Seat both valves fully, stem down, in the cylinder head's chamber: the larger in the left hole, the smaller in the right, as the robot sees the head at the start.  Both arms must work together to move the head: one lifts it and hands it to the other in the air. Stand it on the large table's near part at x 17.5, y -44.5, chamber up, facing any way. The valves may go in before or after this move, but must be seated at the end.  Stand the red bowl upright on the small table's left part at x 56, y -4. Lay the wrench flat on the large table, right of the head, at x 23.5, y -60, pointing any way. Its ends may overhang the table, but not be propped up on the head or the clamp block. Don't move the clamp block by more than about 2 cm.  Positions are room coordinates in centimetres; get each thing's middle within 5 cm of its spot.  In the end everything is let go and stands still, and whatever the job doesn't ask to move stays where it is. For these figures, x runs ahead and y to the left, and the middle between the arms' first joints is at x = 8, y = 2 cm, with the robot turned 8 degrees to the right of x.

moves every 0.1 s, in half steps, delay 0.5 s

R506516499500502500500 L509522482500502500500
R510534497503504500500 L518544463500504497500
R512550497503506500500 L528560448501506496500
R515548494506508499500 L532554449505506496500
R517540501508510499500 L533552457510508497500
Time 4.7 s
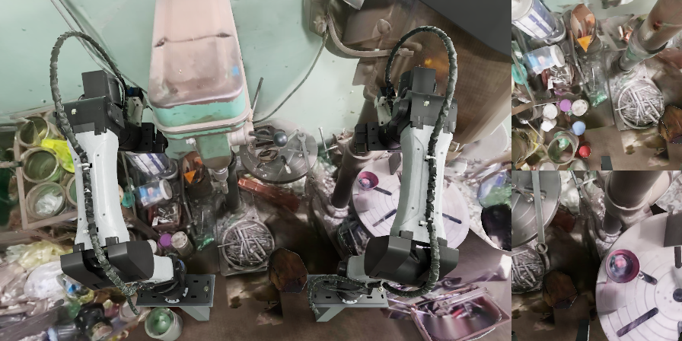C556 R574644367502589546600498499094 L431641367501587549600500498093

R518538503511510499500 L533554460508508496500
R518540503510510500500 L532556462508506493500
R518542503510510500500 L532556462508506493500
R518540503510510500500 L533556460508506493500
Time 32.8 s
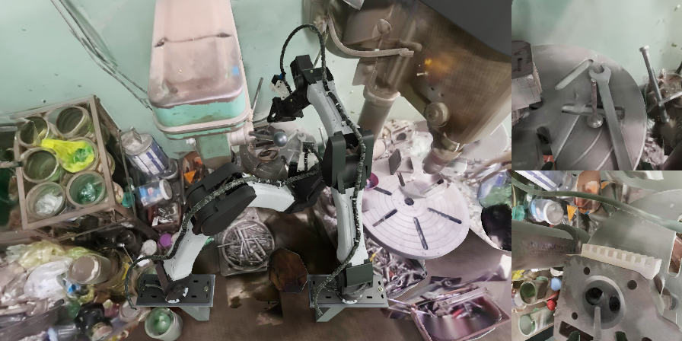C556 R510677420444580520579545543022 L536694393507535593600502492049

R488510506
R488510506
R488508509506504499490
R488508509
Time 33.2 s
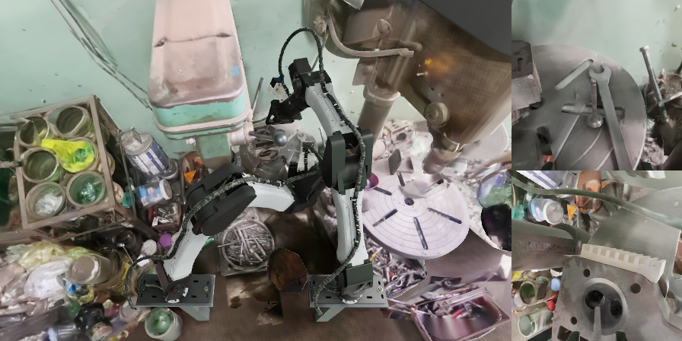C556 R509679419443580520578545543022 L536694393507535593600502492049

R488510509
R488512509
R489512507
R491514505
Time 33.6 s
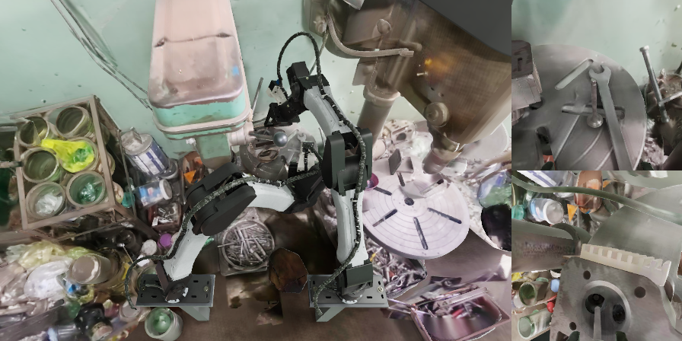C556 R508681419443580520578545543022 L536694393507535593600502492049

R489514504
R490514503
R490518503
R490520503
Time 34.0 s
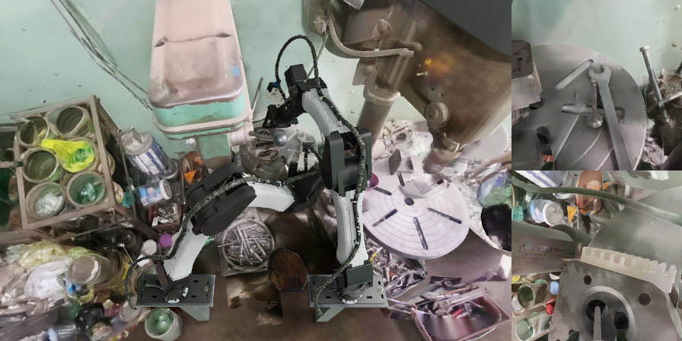C556 R506683419443579521578545543022 L536694393507535593600502492049

R490520503
R492520501
R490520503
R492520501
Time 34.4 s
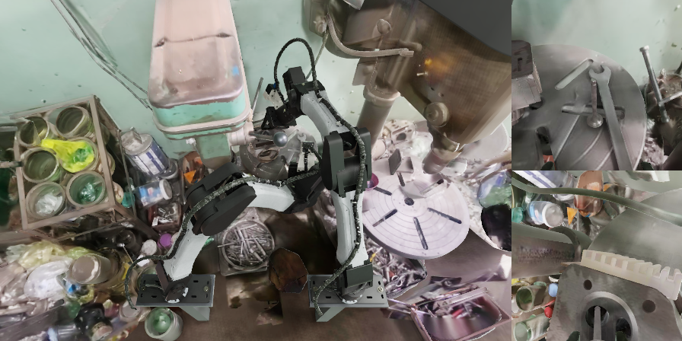C556 R505684419443579522578545544022 L536694393507535593600502492049

R492520501
R489522501
R492520501
R493514502
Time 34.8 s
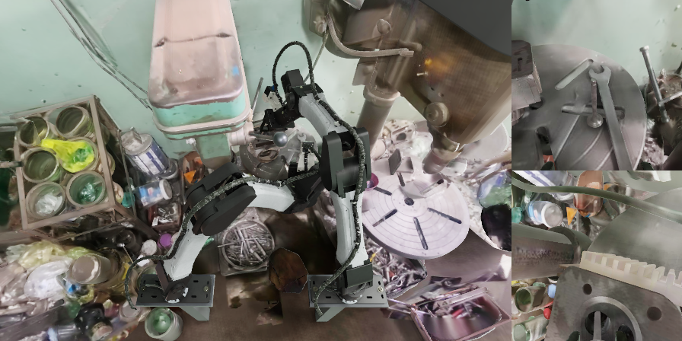C556 R504687419443579522578545544022 L536694393507535593600502492049

R496510502
R498506503
R498506503
R498506503
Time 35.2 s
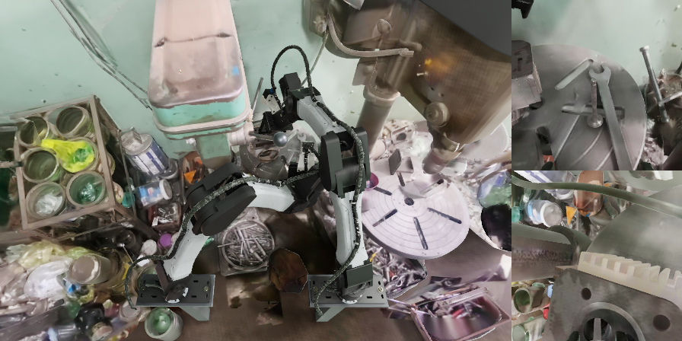C556 R503689418443579522578544544022 L536694393507535593600502492049

R498506503
R498506503
R498504503
R499504502
R500502503
R500502503
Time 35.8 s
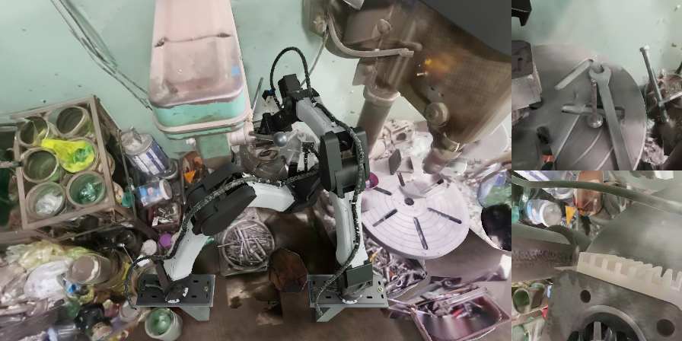C556 R502690418443579522578544544022 L536694393507535593600502492049

hold
hold
hold
hold
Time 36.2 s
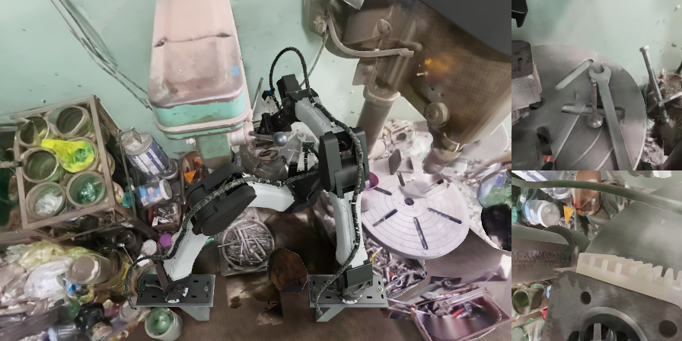C556 R502690418444580523579544542022 L536694393507535593600502492049

hold
hold
hold
R500502503500500500514
R500502503500500500510
R500502503500500500509
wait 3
R502502501499500502468
R502502501499500502468
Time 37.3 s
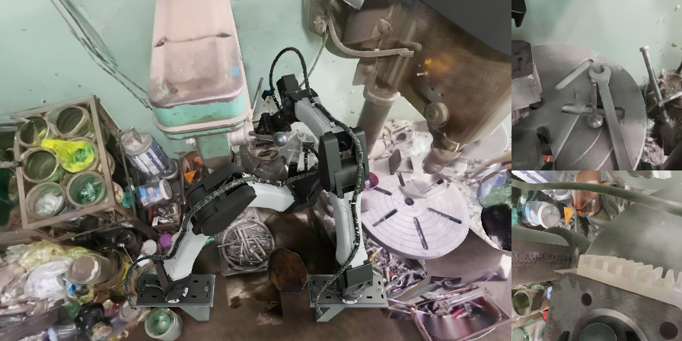C556 R502690418444579523579544542032 L536694393507535593600502492049

R502502501499500502487
hold
hold
hold
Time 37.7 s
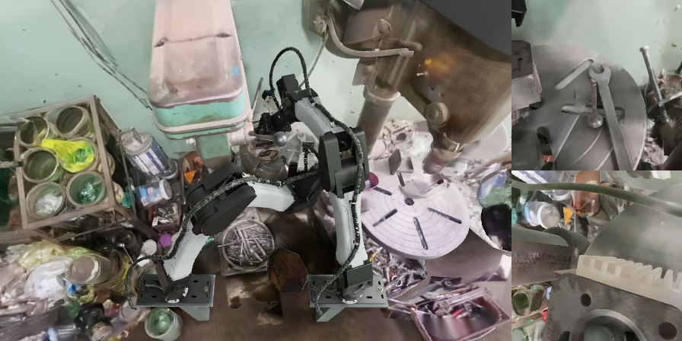C556 R502690419444579523579544542014 L536694393507535593600502492049

R494508498
R492512497
R490518497
R492524497
R491528493
R489530491
R487532490
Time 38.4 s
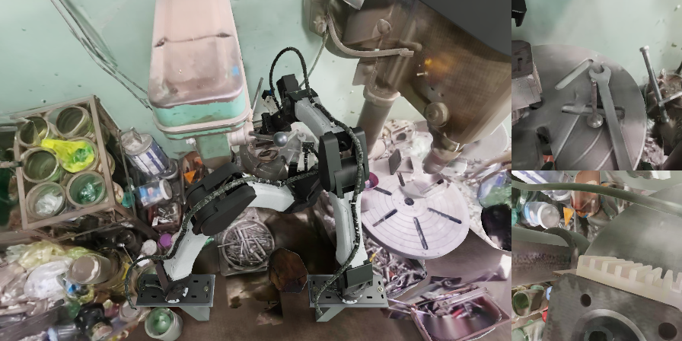C556 R502690419444579524579544542000 L536694393507535593600502492049

R485532491
R486532492
R486536489
R500500500500500500500
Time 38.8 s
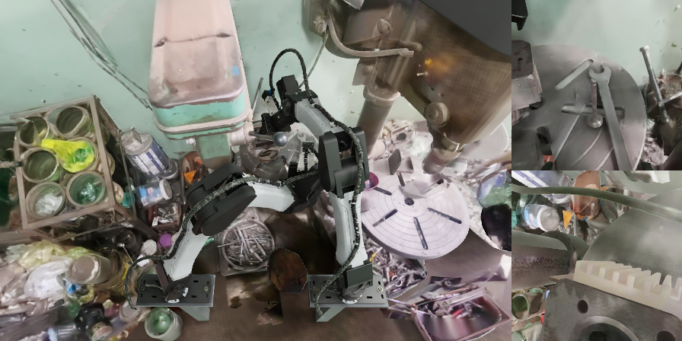C556 R502691419443579524579544543000 L536694393507535593600502492049

R500500500
hold
hold
R513474503500500500514 L500508520
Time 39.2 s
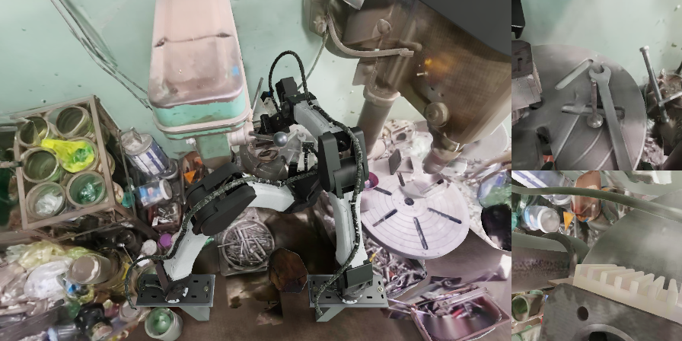C556 R501692420443578525579544543000 L536694393507535593600502492049

R526448505500500500510 L499516540
R531434506500500500508 L502522550
R540428513507500498500 L502534562
R545432514512500497500 L504540566
R532452507511498496500 L508532552
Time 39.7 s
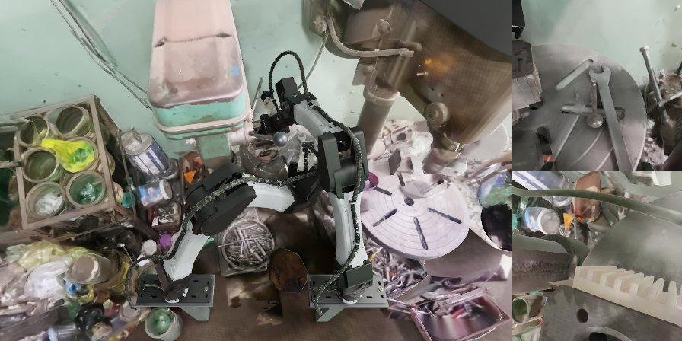C556 R501691420443578525579544543002 L536694393507535593600502492049

R533444510515498497500 L509530547
R536424515522498497500 L509530547499506502500
R530430513521500499500 L512524537
R536420513524500501505 L509526535
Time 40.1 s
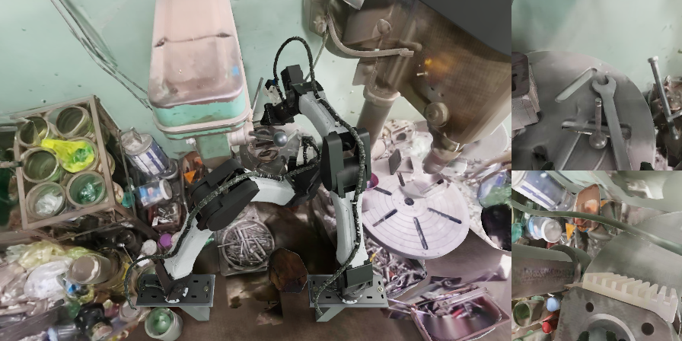C556 R505680424443576530580543543011 L536696402505535594600501495049

R537414511526500502505 L506526532
R539408512528500504505 L508526532
R539404512528500509500 L506528532
R525420507524498508500 L504524521500504500460
